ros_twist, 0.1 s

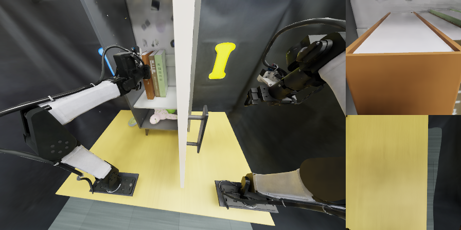R 278 -355 439, 49 0 -87, 1 -100 1, 92. L 485 195 541, 100 -1 -3, -1 -100 -3, 41. Camera -98 -32 707, 73 11 -67, 9 -99 -6

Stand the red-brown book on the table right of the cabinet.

right_twist: {linear: {x: 0.000, y: 0.000, z: 0.000}, angular: {x: 0.00, y: 0.00, z: 0.00}}
right_gripper: {position: 0.092}
left_twist: {linear: {x: 0.000, y: 0.000, z: 0.000}, angular: {x: 0.00, y: 0.00, z: 0.00}}
left_gripper: {position: 0.030}
